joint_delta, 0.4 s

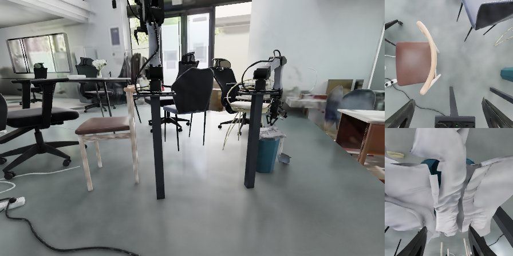R joints -50 162 85 -21 -4 51, 240 -576 393, -1 15 -99, -98 20 4, 56. L joints 12 78 98 -84 6 10, 278 356 961, 47 0 -88, 2 -100 1, 92. Camera -1016 303 745, 95 -18 -27, -19 -98 0

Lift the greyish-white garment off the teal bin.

R504510502508481496499
